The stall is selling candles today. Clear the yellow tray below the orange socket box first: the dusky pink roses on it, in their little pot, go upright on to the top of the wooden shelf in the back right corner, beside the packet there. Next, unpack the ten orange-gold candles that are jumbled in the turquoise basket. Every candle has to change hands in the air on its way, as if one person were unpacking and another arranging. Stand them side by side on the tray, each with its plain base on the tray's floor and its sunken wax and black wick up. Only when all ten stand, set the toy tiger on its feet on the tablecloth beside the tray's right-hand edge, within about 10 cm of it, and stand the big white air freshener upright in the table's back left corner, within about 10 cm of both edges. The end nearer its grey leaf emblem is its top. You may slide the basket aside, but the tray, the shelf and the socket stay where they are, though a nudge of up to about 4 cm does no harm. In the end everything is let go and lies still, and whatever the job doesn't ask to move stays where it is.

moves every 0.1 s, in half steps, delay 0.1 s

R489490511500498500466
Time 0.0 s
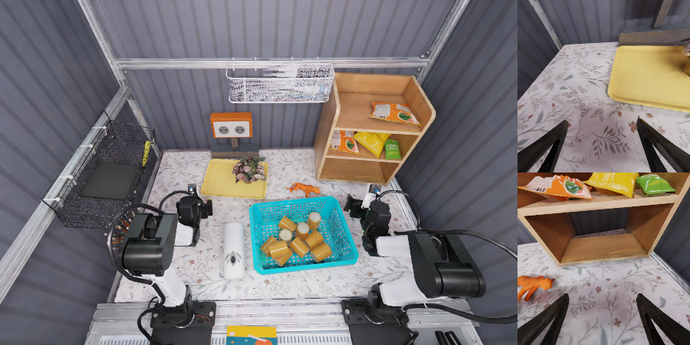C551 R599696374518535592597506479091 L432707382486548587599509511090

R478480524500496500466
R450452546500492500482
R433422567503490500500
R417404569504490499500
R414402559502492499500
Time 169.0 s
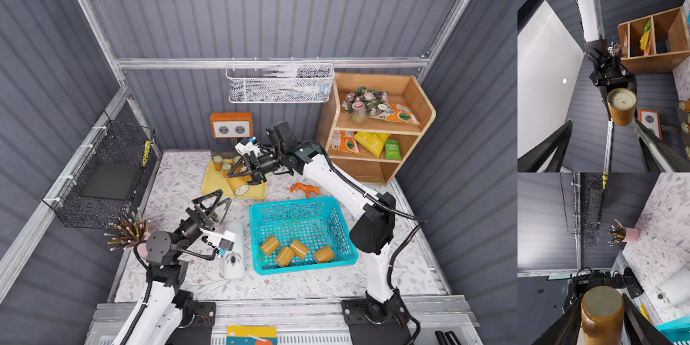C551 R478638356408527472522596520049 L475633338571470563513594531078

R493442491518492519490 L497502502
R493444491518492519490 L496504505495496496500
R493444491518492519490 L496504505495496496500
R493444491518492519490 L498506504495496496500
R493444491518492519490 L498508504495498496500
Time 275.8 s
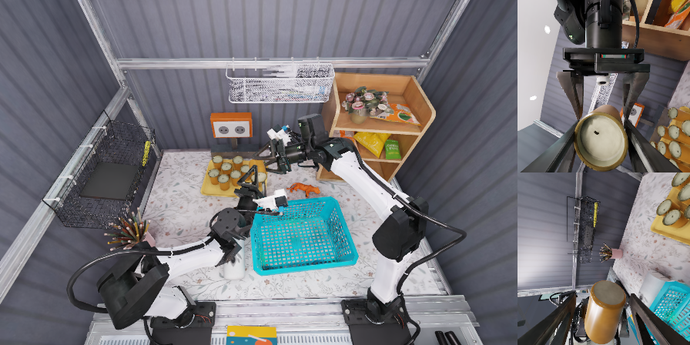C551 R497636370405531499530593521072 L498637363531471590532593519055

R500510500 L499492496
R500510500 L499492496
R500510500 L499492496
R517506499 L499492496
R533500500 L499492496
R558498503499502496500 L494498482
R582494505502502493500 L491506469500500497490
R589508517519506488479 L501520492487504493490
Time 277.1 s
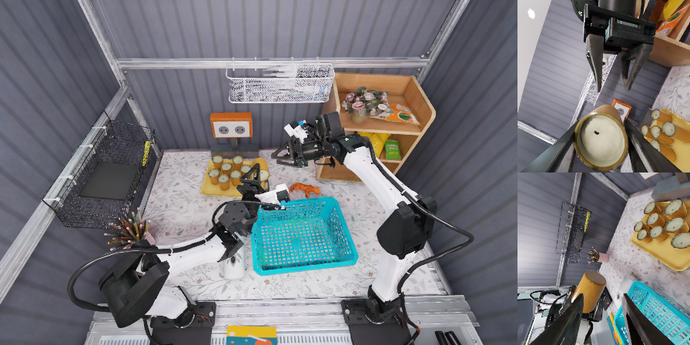C551 R513641378408538508538585537051 L501641368531482593540591504055

R570574532546504462500 L523576558445504482490
R572578530545502460500 L517574555446502479490
R575572528547500459500 L509568551447500478490
R578574525544498458500 L504568548447496478490
R581574523542496457500 L499568541447494478490
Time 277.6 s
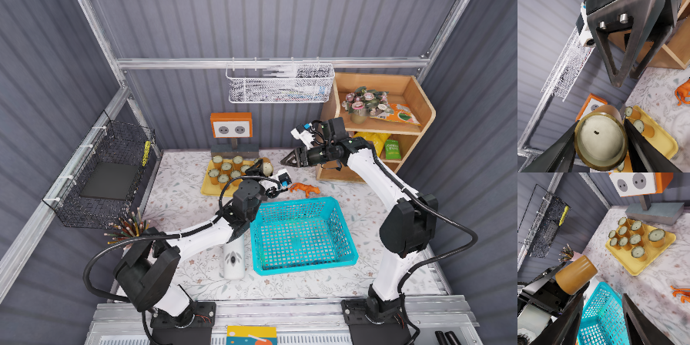C551 R523655385416551520552563557051 L504652380531507595552582476055

R583568522541494455500 L495566536447490478490
R583566519540492454500 L491566530449488476490
R583566516539492452500 L486564528450486478490
R586570509536490452500 L481564525450482478490
R589570507535488450500 L479562522450480478490
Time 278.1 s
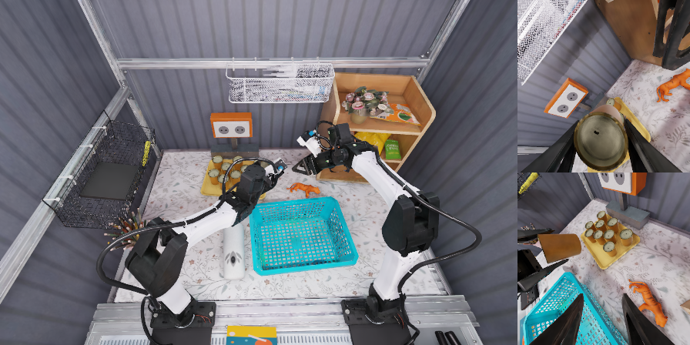C551 R535667390429563529560534572051 L503662389528531591565564459055

R589562504532484450500 L477560516453478478490
R591556503531484448500 L473560511453478478490
R592556497528482448500 L471558508454476480490
R593564489524480446500 L468556505452474481490
R595562485521478446500 L467554500455470482490
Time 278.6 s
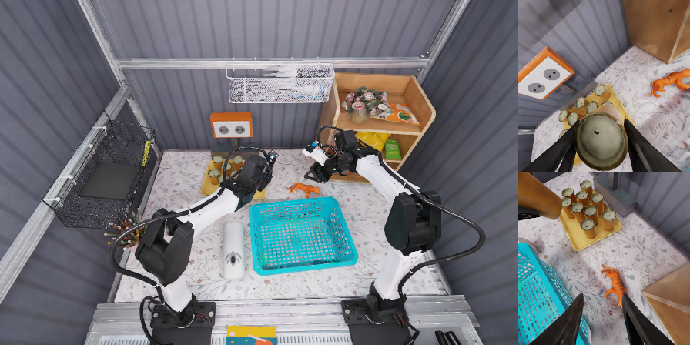C551 R549680393444575535557504582051 L499671393521552583579541454055

R595556485520476447500 L465552497454470483490
R592556482517476447500 L463552491455468484490
R591558480514474449500 L459552489455466484490
R566568487508480458500 L457550483456466486490
R542574495504486466500 L457550480455464487490
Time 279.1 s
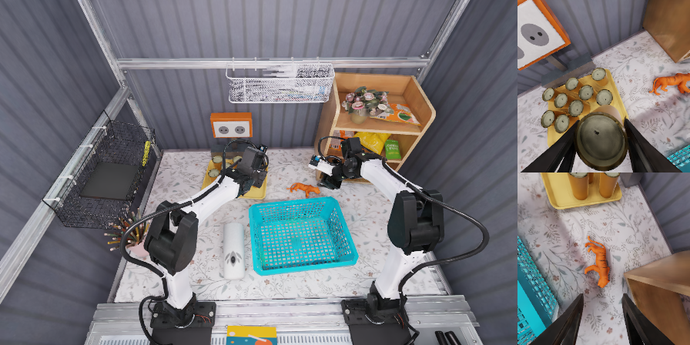C551 R562690393460583538542480589051 L494678395514568572591520463055

R521570501500492477500 L456548476456464489490
R513572500495498484500 L455544472456462489490
R511564491491500489500 L454552470457462490490
R509550483490500490500 L454556473455460492490
R508538478489500493500 L462572487462468494490
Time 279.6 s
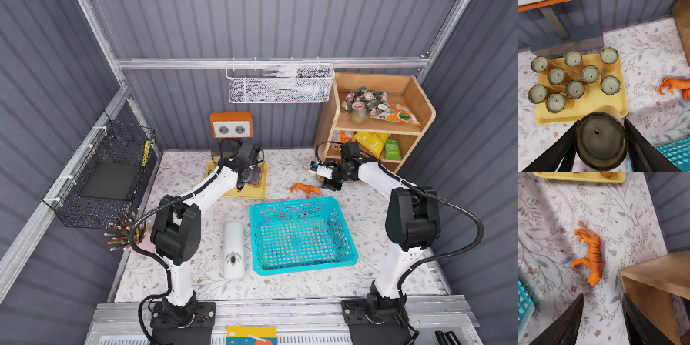C551 R565697396465585541535472589051 L487684395508581558598503482055

R508534478489502493500 L469580496469476499490
R509536475488502494500 L478580497476484501490
R508536474487502493500 L485554494482492503490
R509536473487502493500 L490536497490496503490
R509538473487502493500 L492526503494498502490
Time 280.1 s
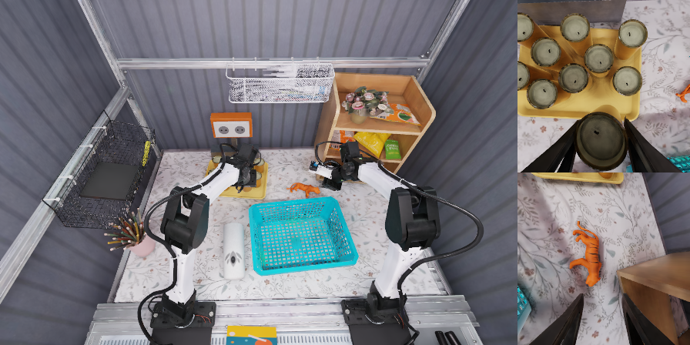C551 R565697397465584542535470589051 L483696396504589546600498495055

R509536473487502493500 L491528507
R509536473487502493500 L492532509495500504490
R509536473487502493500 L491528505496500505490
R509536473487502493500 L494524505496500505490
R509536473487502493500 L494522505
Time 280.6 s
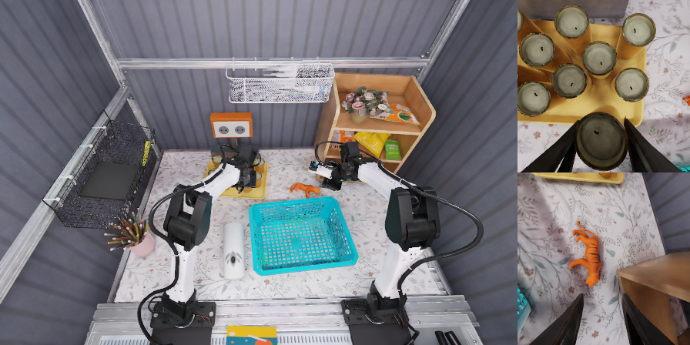C551 R565697397466584542535470589051 L483700398504589546600498496055

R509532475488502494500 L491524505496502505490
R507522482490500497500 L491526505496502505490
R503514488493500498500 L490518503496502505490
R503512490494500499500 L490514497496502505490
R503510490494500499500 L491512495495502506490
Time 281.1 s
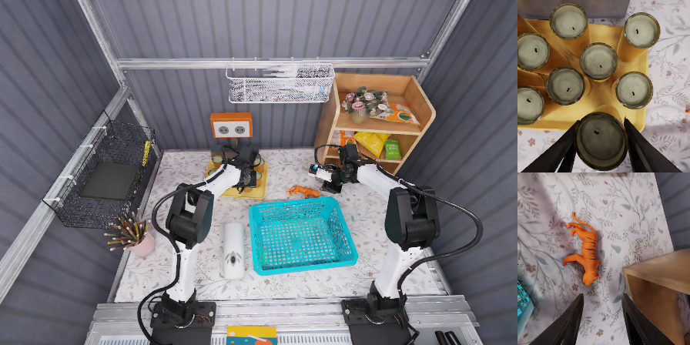C551 R566700395468586539535472589051 L483703400504589546600497497055

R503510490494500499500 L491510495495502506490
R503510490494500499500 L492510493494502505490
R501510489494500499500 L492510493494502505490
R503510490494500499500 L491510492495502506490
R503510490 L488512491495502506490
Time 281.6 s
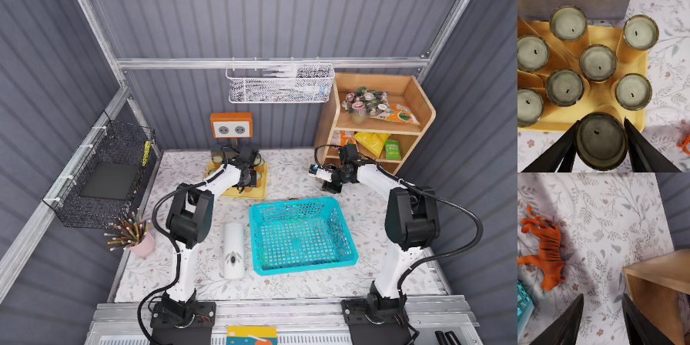C551 R566700394468586539535472590051 L484703400504588547600497497055

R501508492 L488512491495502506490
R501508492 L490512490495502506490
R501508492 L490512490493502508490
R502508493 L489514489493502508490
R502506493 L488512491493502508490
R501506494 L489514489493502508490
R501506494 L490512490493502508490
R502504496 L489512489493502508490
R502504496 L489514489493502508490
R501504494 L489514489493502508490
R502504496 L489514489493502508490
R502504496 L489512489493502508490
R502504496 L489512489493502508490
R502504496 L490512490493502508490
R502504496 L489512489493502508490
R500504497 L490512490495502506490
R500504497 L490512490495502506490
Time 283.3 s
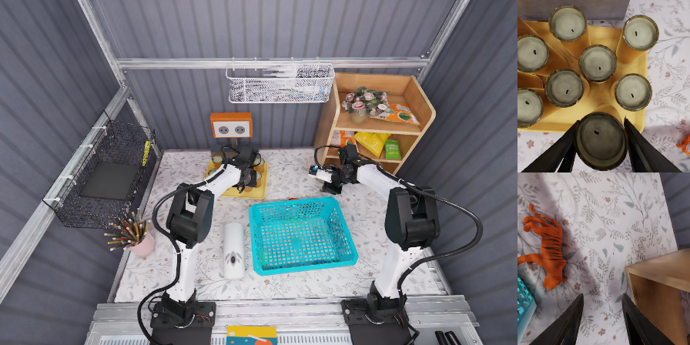C551 R566701393468587538535474590051 L484703401504588547600497497054

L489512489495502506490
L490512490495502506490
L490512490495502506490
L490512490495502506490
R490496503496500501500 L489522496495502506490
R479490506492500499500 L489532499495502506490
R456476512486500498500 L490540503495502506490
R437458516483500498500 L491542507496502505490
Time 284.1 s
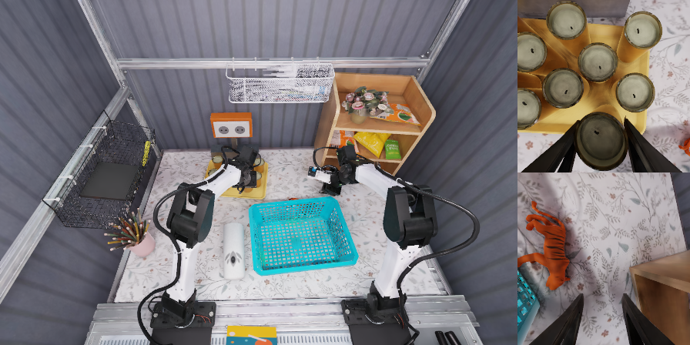C551 R565702393469589533534477591051 L484704401504589546600497497054

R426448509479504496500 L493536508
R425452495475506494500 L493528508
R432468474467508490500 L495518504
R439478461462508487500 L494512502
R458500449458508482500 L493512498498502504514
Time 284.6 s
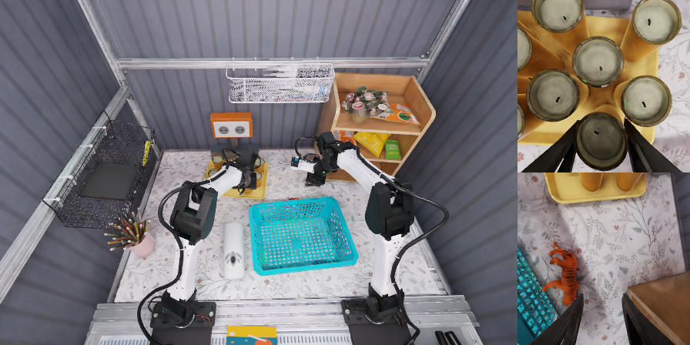C551 R548694396471593523530486594051 L483709402504589546600498497054

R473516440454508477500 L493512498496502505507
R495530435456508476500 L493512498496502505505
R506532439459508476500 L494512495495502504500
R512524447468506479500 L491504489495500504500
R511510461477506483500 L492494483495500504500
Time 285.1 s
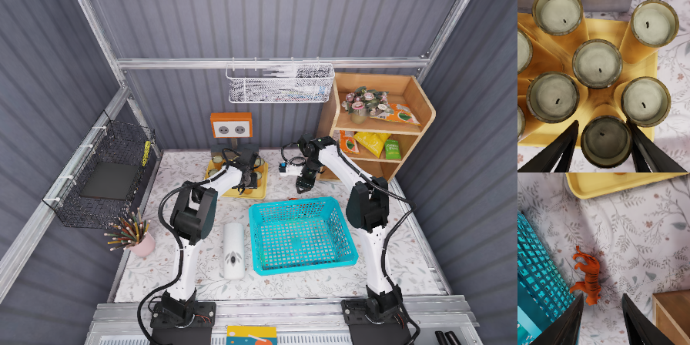C551 R542699388483599501531505595051 L484709403504589546600497497060

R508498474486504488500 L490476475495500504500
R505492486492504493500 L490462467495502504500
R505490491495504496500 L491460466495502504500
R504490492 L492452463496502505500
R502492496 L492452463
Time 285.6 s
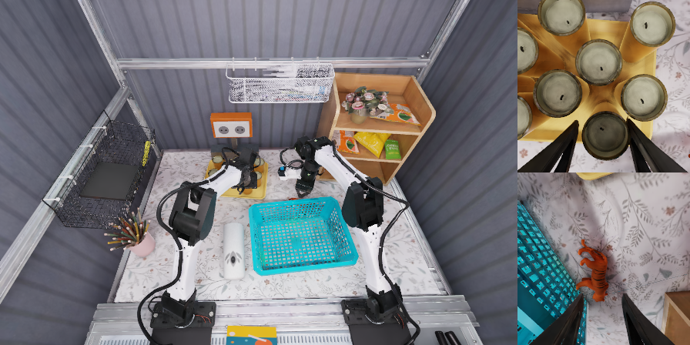C551 R543701385488599494532510594051 L483707402504589546600498497060

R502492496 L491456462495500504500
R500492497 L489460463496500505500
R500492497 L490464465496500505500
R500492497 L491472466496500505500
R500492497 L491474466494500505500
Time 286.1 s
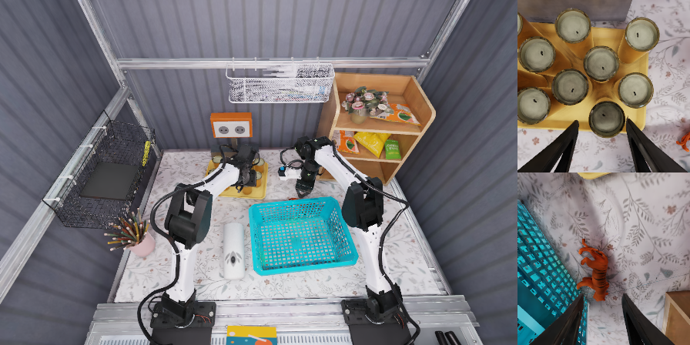C551 R543701385488599494532510594051 L483701400504588547600497497060

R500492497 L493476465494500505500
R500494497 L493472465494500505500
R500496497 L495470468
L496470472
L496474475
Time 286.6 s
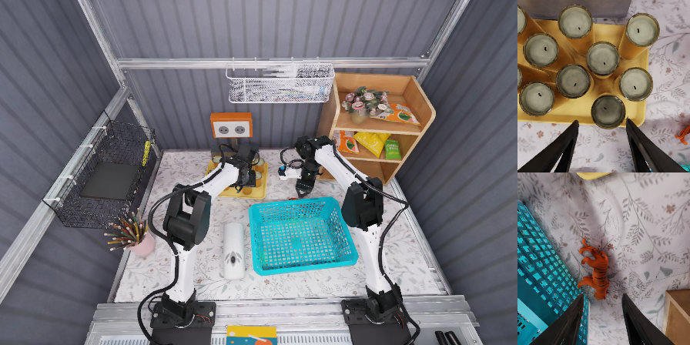C551 R543700385488599493533510594051 L482700398503589545600498496060

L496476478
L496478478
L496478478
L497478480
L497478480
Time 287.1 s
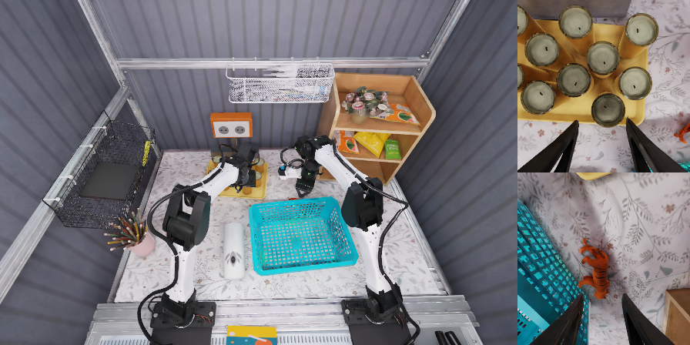C551 R543700385489599493534510594051 L482699398503589545600498496060

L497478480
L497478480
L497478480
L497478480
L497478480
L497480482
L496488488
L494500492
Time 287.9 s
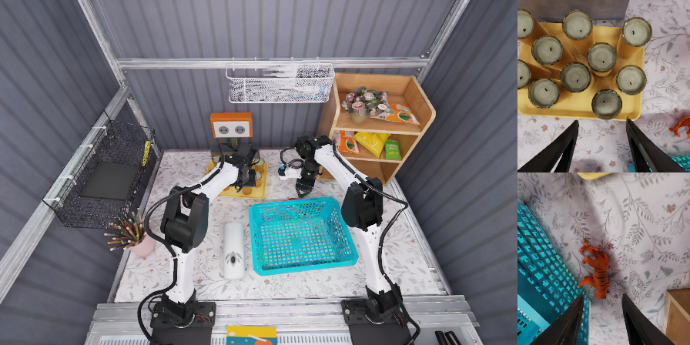C551 R543700385489599493534510594051 L482696396503589545600498496060

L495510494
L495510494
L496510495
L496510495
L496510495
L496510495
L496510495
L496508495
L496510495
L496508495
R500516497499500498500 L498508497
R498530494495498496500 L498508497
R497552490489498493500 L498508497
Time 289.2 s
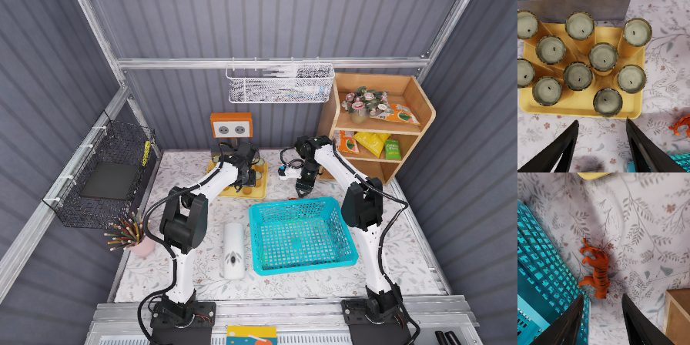C551 R543700385489599493534510594051 L482695396503589545600499497060

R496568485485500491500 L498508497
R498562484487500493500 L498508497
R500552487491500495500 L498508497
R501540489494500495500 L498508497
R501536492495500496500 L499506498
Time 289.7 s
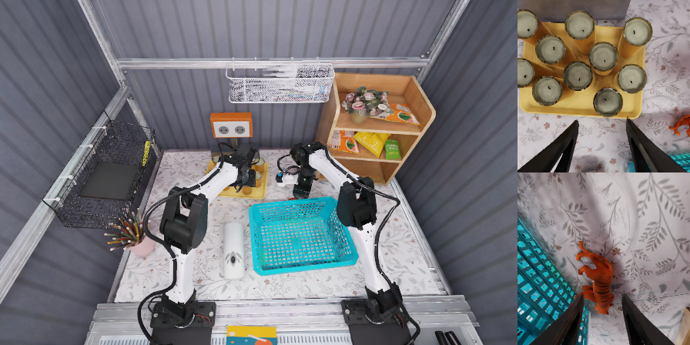C551 R542709383493599487533515593051 L482696395503589545600499497060

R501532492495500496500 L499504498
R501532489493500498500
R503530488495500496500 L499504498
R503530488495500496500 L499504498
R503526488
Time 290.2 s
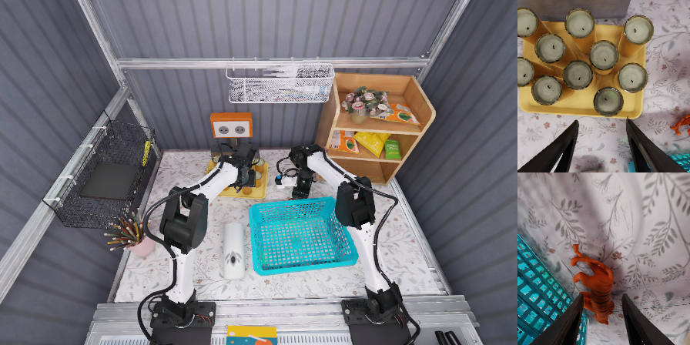C551 R542713383494599486533516593051 L482696395502590544600499497060

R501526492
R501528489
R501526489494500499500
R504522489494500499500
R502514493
